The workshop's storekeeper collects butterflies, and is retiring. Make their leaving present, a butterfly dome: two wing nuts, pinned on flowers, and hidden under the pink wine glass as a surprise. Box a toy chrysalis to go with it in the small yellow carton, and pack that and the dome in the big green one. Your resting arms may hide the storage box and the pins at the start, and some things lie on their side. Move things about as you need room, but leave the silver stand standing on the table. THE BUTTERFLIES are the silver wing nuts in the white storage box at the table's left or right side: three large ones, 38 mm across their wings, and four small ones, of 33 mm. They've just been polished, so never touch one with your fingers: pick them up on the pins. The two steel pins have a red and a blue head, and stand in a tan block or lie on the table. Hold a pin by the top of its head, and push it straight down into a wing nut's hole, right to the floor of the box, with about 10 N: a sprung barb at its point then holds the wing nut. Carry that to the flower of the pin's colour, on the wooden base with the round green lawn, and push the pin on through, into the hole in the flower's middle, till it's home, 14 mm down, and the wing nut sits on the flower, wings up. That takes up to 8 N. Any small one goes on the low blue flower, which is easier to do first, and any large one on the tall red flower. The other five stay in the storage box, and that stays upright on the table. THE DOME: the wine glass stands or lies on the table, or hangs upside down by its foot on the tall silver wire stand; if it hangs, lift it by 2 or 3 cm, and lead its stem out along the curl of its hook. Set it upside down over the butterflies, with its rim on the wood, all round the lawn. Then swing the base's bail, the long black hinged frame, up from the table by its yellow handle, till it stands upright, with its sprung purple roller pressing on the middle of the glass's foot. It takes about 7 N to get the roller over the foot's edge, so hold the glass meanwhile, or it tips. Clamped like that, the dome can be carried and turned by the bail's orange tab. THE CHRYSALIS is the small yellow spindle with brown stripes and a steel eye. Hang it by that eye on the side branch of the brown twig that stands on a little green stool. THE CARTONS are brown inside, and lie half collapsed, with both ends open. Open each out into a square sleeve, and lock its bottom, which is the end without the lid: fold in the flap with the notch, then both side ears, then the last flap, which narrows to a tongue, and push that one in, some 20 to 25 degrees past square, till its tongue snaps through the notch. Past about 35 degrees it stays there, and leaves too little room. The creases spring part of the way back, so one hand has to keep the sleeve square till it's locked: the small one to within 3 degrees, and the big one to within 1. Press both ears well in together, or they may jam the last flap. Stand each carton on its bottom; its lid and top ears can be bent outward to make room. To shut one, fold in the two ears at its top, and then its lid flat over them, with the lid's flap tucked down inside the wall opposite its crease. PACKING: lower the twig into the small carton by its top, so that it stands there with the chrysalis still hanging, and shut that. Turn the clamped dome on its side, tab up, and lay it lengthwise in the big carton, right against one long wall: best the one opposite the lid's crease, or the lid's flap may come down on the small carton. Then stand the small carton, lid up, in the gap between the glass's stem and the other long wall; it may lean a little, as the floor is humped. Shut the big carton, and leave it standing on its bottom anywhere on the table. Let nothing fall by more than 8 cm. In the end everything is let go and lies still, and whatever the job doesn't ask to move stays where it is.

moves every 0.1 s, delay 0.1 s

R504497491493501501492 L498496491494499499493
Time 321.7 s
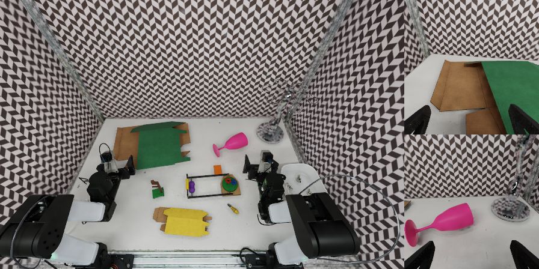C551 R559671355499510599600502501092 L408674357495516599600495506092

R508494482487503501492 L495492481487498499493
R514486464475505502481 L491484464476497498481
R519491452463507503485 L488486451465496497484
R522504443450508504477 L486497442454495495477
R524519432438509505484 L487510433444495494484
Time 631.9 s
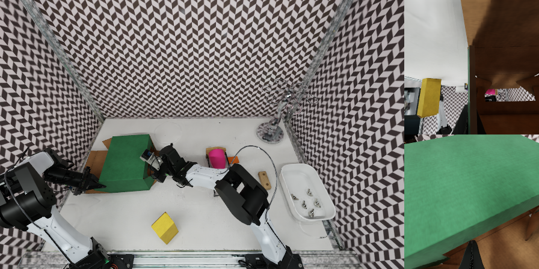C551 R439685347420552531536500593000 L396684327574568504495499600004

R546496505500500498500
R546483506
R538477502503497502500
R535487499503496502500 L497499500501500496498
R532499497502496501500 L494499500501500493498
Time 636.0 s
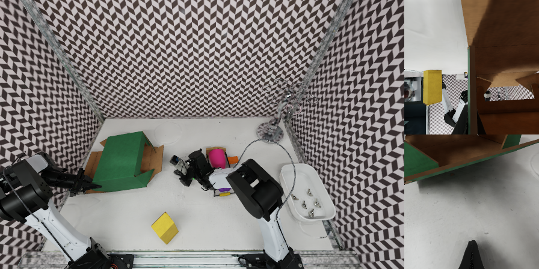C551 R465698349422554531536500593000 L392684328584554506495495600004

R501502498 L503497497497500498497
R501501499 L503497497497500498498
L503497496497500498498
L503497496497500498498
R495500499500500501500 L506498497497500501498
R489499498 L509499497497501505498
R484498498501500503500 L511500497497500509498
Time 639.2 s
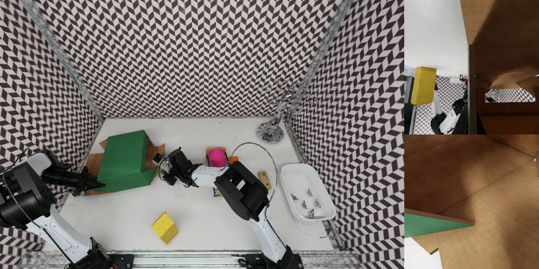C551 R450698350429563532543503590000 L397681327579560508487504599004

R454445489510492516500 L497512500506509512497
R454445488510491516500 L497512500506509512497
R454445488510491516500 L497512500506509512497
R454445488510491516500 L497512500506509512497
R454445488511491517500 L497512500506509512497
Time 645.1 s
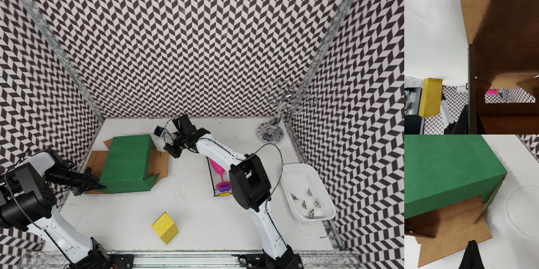C551 R455673366428566521527499596000 L397684327574568503496499600004

R501498501 L496504505503500502497
L496504505503500502497
L496504505503500503498
L496504505503500503497
L496504505503500502497
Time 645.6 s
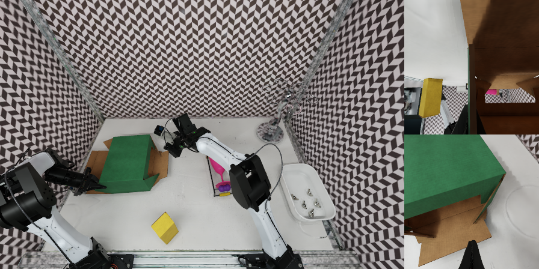C551 R455672367428567521528499596000 L397684327574568503497499600004

L496504505503500502498
L496504504503500502497
L496504504503500502498
R494509510501501505500 L496504504503500502498
R489518521503502510500 L496504505502501502497
R488521524504503511500 L497504504502501502498
R484527521503503511500 L497503504502500502498
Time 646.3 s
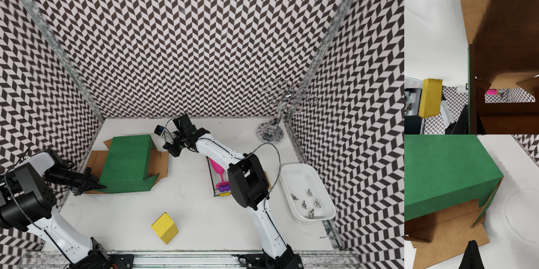C551 R453676371425562523528498596000 L397684327573568504497499600004

R480528516503503510500 L496503505502500502498
R476527510503502509500 L496503504
R477529505502502507500 L496503504
R482519499502501504500 L496503504
R487508496501501503500 L496503504
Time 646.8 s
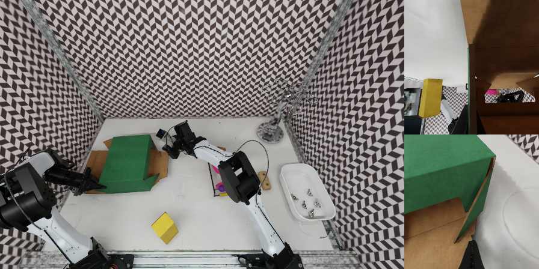C551 R448689376422557526530499595000 L397684327573568504497499600004

R484500496501501503500 L497503504
R480498498501501502500 L497503504
R475500498 L497503504
R471501497 L497503504
R472502495 L497503504
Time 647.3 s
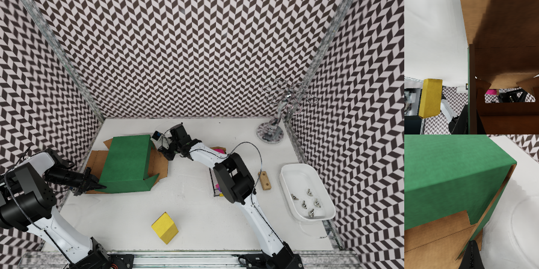C551 R443689376420555526530498595000 L397684327573568504497498600004

R470502491 L497503503
R468502488 L497503503
R467501486 L497503503
R472501485 L498503502
R479500485 L498503502
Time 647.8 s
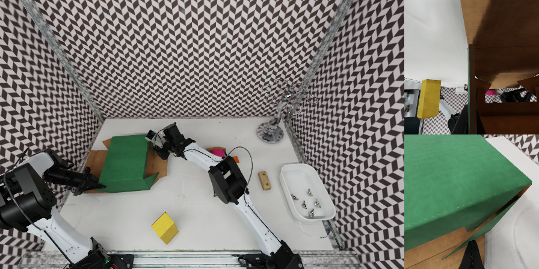C551 R436690378422555528532497595000 L396684327573568505495498600004

R484500485 L498503502
R485500485 L498503502
R500497488 L498503502
R514494490499499501500 L498503502
R516492490 L498503502
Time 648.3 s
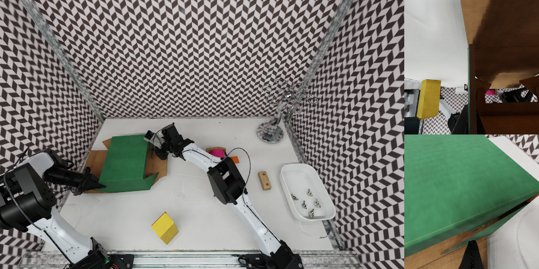C551 R436692377422557527532498595000 L396684327573568505495498600004

R524473497502500504500 L498503502
R529457504505500505500 L499503502
R531447503506500505500 L499503502
R529438503507499506500 L498503502
R516446485507497505500 L499503502
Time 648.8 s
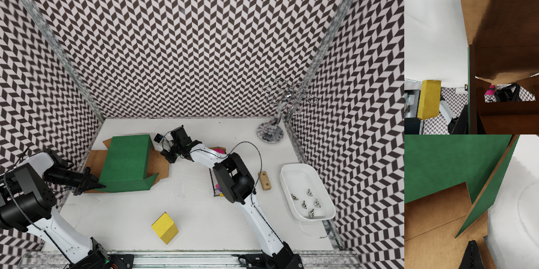C551 R448693375424560524532503595000 L396684327573569505496497600004

R506459467506494504500 L499503502
R498473458505493503500 L499503502
R495480454505493504500 L499503502
R495479453505493504500 L499503501
R497476461506494505500 L499503501
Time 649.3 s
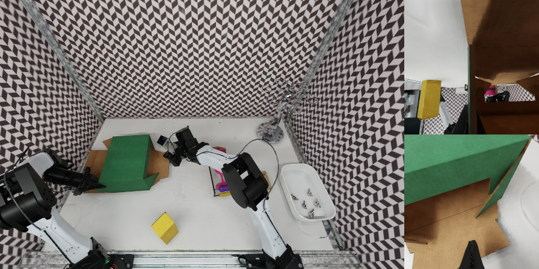C551 R453688363422560520528503596000 L396684327573569505496497600004

R497470463507494506500 L499503501
R498470461507495506500 L499503501
R499473462506495505500 L499503501
R495480464506495505500 L499503501
R491487468506496505500 L499502501
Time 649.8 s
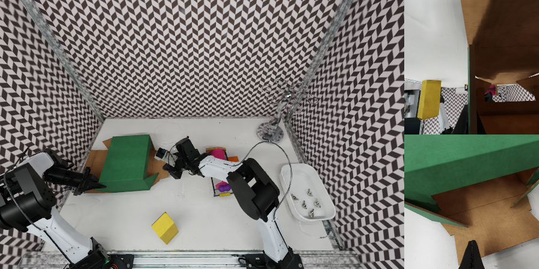C551 R453686346420559515520503598000 L396684327573569505496497600004

R487501477505497505500 L499502501
R483511487504499504500 L499503501
R486504497505501504500 L499503501
R492504501503502503500 L499502501
R489502501502503502500 L499502501
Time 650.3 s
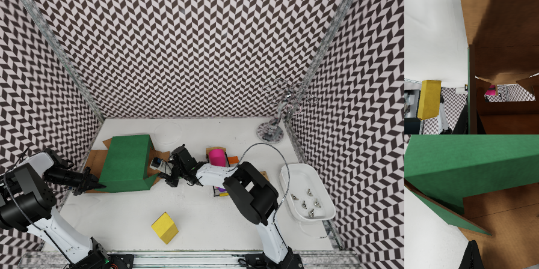C551 R449689340418556512515500599000 L396684327573569505496497600004

R483499500502503502500 L499502501
R476501499501503501500 L499503501
R472499499501503501500 L499503501
R473497500501503501500 L499502501
R476497500501503501500 L499502501
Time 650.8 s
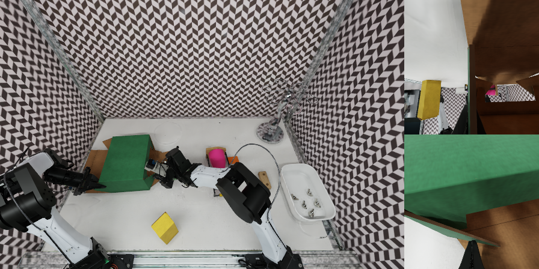C551 R442691340418555513515500599000 L396684327573569505496497600004

R475497498 L499502501
R474498497 L499503501
R480497496 L499503501
R486497496 L499503501
R491496496 L499502501
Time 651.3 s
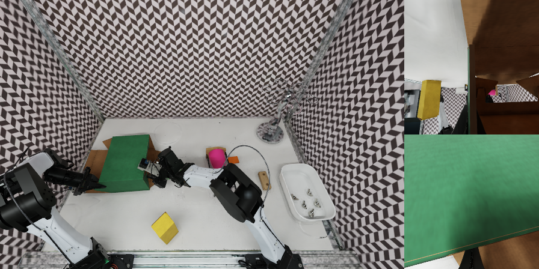C551 R436691340418556514516499599000 L396684327573569505496497600004

R491496495 L499502501
R506493497 L499502501
R520489499 L499503501
R533486500 L499503501
R539477501502501502500 L499502501
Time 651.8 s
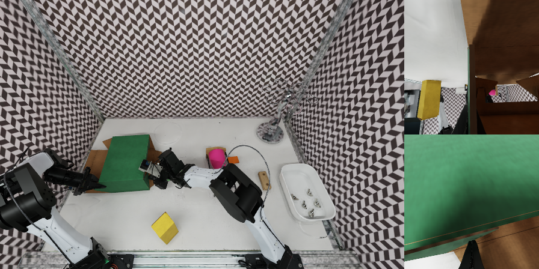C551 R439694339419558513517501599000 L396684327573569505496497600004

R535457506505501505500 L499502501
R529447504506500505500 L499502501
R527451504504503503500 L499503501
R529462505503506501500 L499503501
R529476504501507499500 L499502501
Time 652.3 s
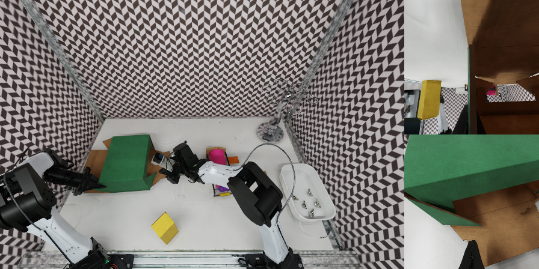C551 R453682343419555518521499598000 L396684327573569505496497600004

R528485505500508497500 L499502501
R524488507500509497500 L499503501
R521487506501509498500 L499503501
R518486505501508499500 L499502501
R516486504501508499500 L499502501
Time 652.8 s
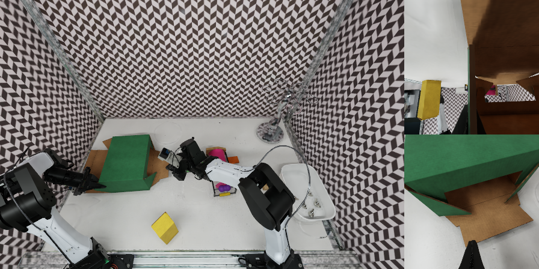C551 R460680345422558522527500596000 L396684327573569505496497600004

R515486505501508499500 L499502501
R515487504501507499500 L499503501
R515487504501507499500 L499503501
R514487504501507500500 L499502501
R512487502501506500500 L499502501
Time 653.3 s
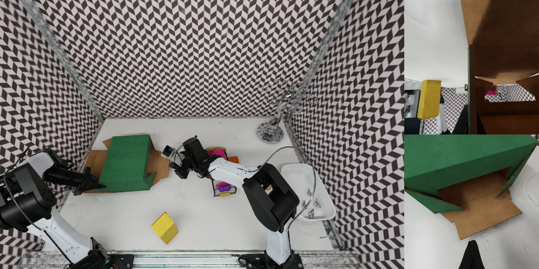C551 R463679347424559525531499595000 L396684327573569505496497600004

R509488500501505500500 L499503501
R507489500502504500500 L499503501
R507489500502504501500 L499502501
R506488500502504501500 L499502501
R506488500502504501500 L499502501
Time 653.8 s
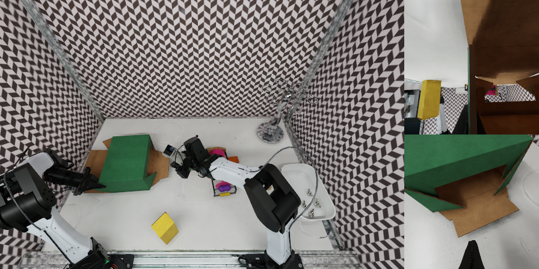C551 R464679347425560526533500595000 L396684327573569505496497600004

R506487500502504501500 L499503501
R505487500502504501500 L499503501
R505487500502504501500 L499502501
R505487500502504501500 L499502501
R505487500502504501500 L499502501
R505487499502503501500 L499503501
R504488500502503501500 L499502501
R504492499 L499502501
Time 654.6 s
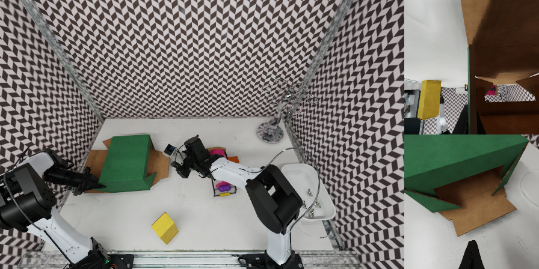C551 R464677348425560528534499594000 L396684327573569505496497600004

R504494499 L499502501
R503494499 L499503501
R503494499 L499502501
R503494499 L499502501
R503493499 L499502501
R503493499 L499502501
R503493499 L499503501
R503493499 L499503501
R503494499 L499502501
R503494500 L499502501
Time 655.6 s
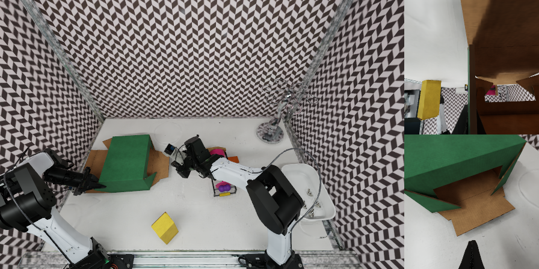C551 R465677348425560529536499593000 L396684327573569505496497600004

R502496500 L499502501
R501499500 L499503501
R501499500 L499503501
L499502501
R501512502501500502500 L499502501
R501526503 L499502501
R500538504501500504500 L499502501
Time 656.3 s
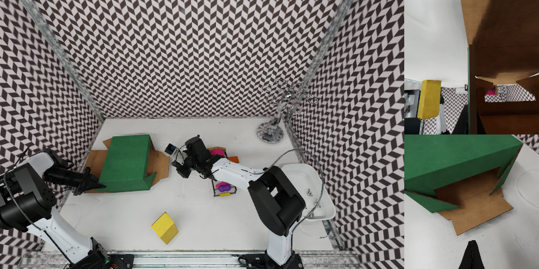C551 R466677348425559530536498593000 L396684327573569505496497600004

R497545506501499505500 L499502501
R495547507501499505500 L499502501
R493544505501498505500 L499502501
R488532503502498505500 L499501501
R485525501502498505500 L499502501
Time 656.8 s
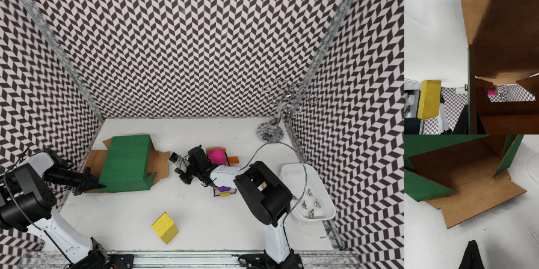C551 R466695349424558530537499593000 L396684327573569505496497600004

R487516500502498504500 L499502501
R491511499501498503500 L499502502
R486507497501498503500 L499502501
R480507496500498503500 L499502501
R476509495500498503500 L499502501
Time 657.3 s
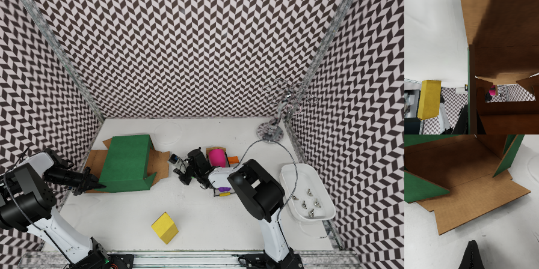C551 R464697349422555531537499593000 L396684327573569505496497600004

R476508497 L499502501
R479506500 L499502501
R485505502 L499502501
R486505503 L499502501
R485504501501500503500 L499502501
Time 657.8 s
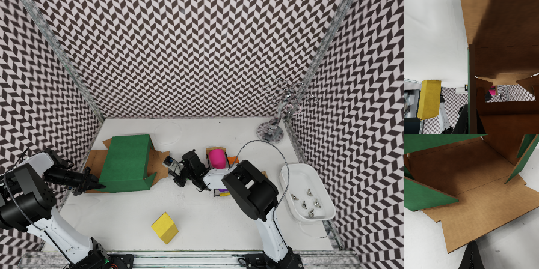C551 R458698348422554530536500593000 L396684327573569505496497600004

R483504500501499503500 L499502501
R482504499502499503500 L499502501
R481503500502499503500 L499502501
R484501500502499503500 L499502501
R486501500502499503500 L499502501
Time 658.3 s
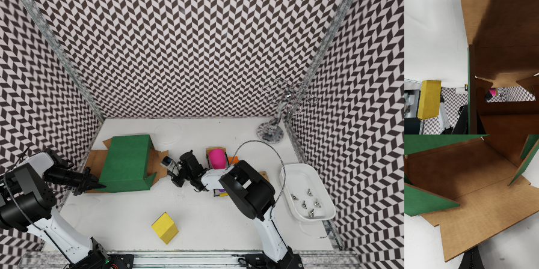C551 R456698348422554531537500593000 L396684327573569505496497600004

R489501500502499502500 L499502501
R489501500502499502500 L499502501
R489501500502498502500 L499502501
R489501500502498503500 L499502501
R489501500502498503500 L499502501
R489501500502498503500 L499502501
R489501500502498503500 L499502501
R489501500502498502500 L499502501
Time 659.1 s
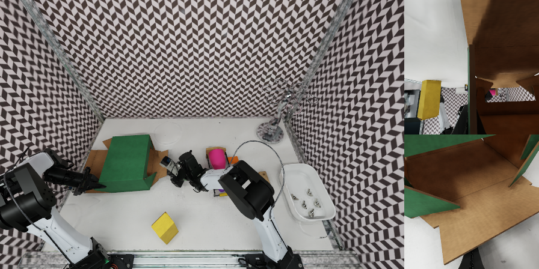C551 R455698348422554531537500593000 L396684327573569505496497600004

R490501499 L499502501
R494500499 L499502501
R496500499 L499502501
R497500499 L499502501
R497500499 L499502501
R496500499 L499502501
R496500499 L499502501
R497500499 L499502501
R497500499 L499502501
R497500499 L499502501
R496500499 L499502501
R497500499 L499502501
R497500499 L499502501
R497500499 L499502501
R497500499 L499502501
R494498499 L499502501
R492497499 L499502501
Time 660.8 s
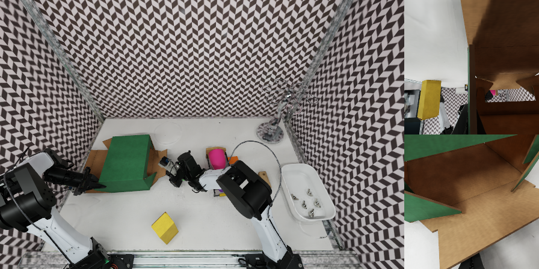C551 R453698349421552531536499593000 L396684327573569505496497600004

R492495499500499501500 L499502501
R493495498 L499502501
R491494498 L499502501
R489492498500500502500 L499502501
R487490497 L499502501
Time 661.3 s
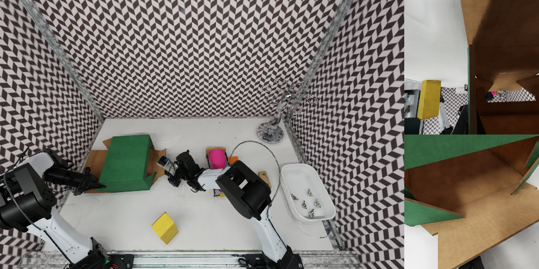C551 R452698349421552531536499593000 L396684327573569505495497600004

R488490497 L499502501
R486487496501499503500 L499502501
R484485495502498503500 L499502501
R482482495502498503500 L500502501
R500500500500500500500 L500502501
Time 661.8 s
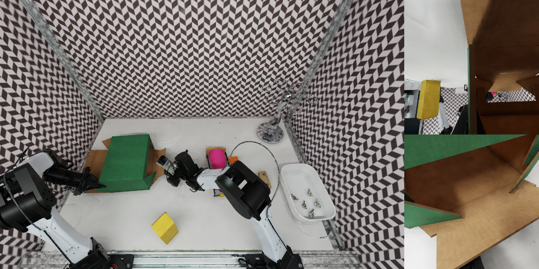C551 R452698349422554532538500592000 L396684327572569506495497600004

R500500500 L500502501
R503503499 L500502501
R502503499 L500502501
R500501499 L500502501
R498498498 L500502501
R497496498500499501500 L500502501
R495494498 L500502501
R493492497500498501500 L500502501
R491490497500498502500 L500502501
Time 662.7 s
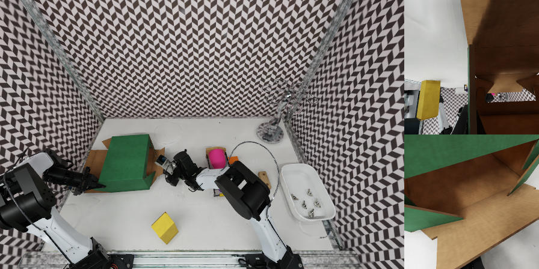C551 R451697349422553533538499592000 L396684328572569506495497600004

R489487497500497502500 L500502501
R487485496501497503500 L500502501
R487485496501497504500 L500502501
R488486496501497503500 L500502501
R489487496500498503500 L500502501
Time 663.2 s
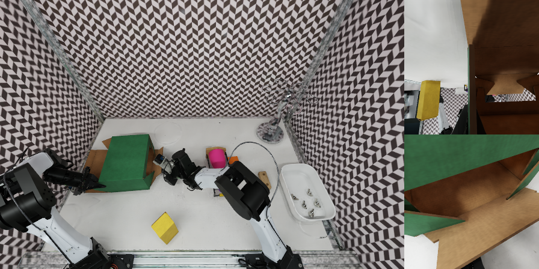C551 R449695350421553532537499593000 L396684328572569506495496600004

R487485495500498502500 L500502500
R487485495500498502500 L500502501
R488487496 L500502500
R490488496 L500502500
R491488497 L500502500
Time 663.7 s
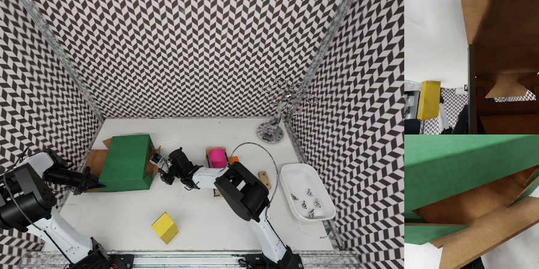C551 R445692349420552531536500593000 L396684328572569506496496600004

R490487497 L500502500
R490488497
R489486497
R489485497 L500502500
R488483497501499503500
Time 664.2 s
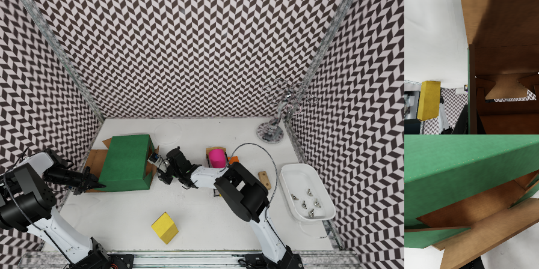C551 R444691349421554531537500593000 L396684328572569506496496600004

R487481497501499503500 L500502500
R485479497502498504500 L500502500
R484478497502498504500 L500502500
R482476497503497505500
R481474496503497505500 L500502500
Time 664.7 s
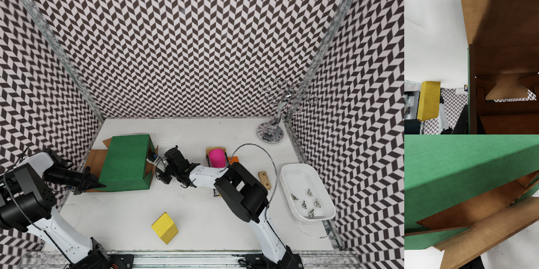C551 R444691349423556531538501593000 L396684328572569506496495600004

R481474496503497506500 L500502499
R483475496503497506500 L501502499
R484475496503497507500 L501502499
R484475496504497507500 L501502499
R484475496504497507500 L501502499
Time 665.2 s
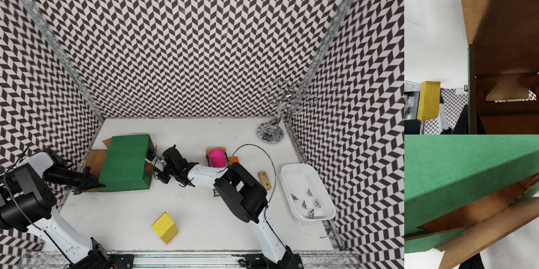C551 R443691349424557531538501592000 L396684328572569506496495600004

R484475496504496507500 L501502499
R484475496504496507500 L501502499
R485475496504496507500 L501502499
R485476496504496508500 L501502499
R484475496504496508500 L501502499
R484476496504496508500 L501502499
R485475496504496508500 L501502499
R485476496504496508500 L501502499
R485475496504496508500 L501502499
R485476496504496508500 L501502499
R485476496504496508500 L501502499
R485475496504496508500 L501502499
R485476496504496508500 L501502499
R484475496504496508500 L501502499
R485476496504496508500 L501502499
R485475496504496508500 L501502499
R485476496504496508500 L501502499
R484476496504496508500 L501502499
R485476496504496508500 L501502499
R485475496504496508500 L501502499
R485475496504496508500 L501502499
R494478498504496508500 L501502499497501500498
R503480500504497508500 L501502500497501500497
R512482501504497507500 L501502500496501500498
R520485501503497506500 L501502500496501499497
R518483502503498505500 L500502498496500499498
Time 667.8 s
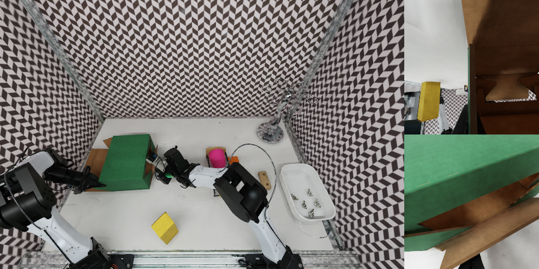C551 R444692348422555530537502593000 L396684329572569506497495600004

R512480502504498504500 L500502497496499499498
R501476501504498504500 L500502496496499499497
R494474498504497504500 L500502496496499499497
R490471497505497505500 L500502496496499499497
R486468496505496506500 L500502496496499499498
R483468496505496506500 L500502496496499499498
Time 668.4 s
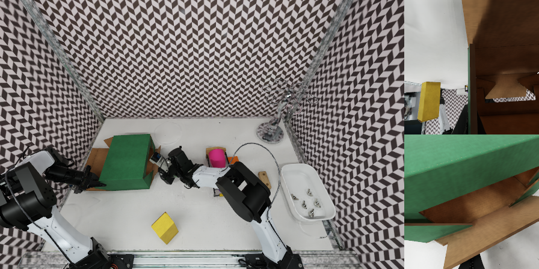C551 R446691348421553530536502593000 L396684329572569505498495600004

R481467495505496506500 L500502496496499499498
R480469495505497506500 L500502496496499499498
R478468495505496506500 L500502496496499499498
R478469495505496507500 L500502496496499499498
R478471495504496507500 L500502496496499499498
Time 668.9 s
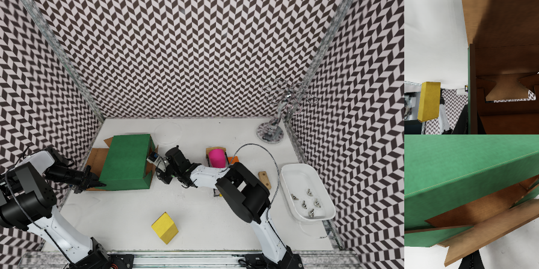C551 R443688348421554530536501593000 L396684329572569505497495600004

R480476495504496506500 L500502496496499499498
R482479496503497505500 L500502496496499499497
R483483496502497505500 L500502496496499499498
R486485496502498504500 L500502496496499499498
R488486496502498504500 L500502496496499499498
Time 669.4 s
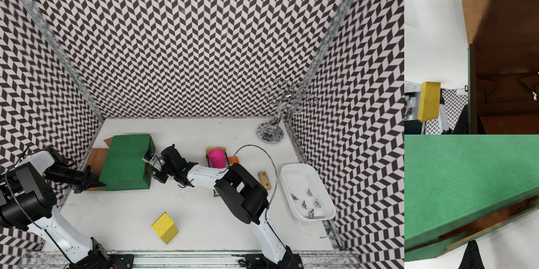C551 R439686347420552529535500594000 L396684329572569505498495600004

R490487497502498504500 L500502496496499499498
R490487497502498504500 L500502496496499499498
R490487497502498504500 L500502496496499499498
R490487497502498504500 L500502496496499499498
R490487497502498504500 L500502496496499499498
R490487497502498504500 L500502496496499499498
R492487497502498504500 L500502496496499499498
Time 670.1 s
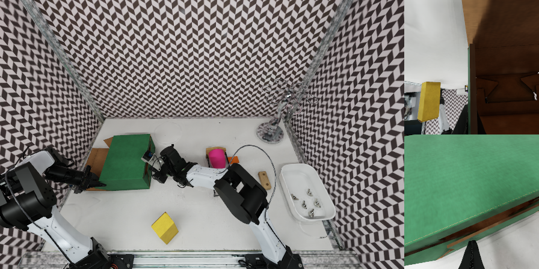C551 R438685347419551530534500594000 L396684329572569505498495600004

R494490498501498503500 L500502496496499499497
R497493499 L500502496496499499498
R498494499 L500502496496499499498
R498495499 L500502496496499499498
R499495499 L500502496496499499498
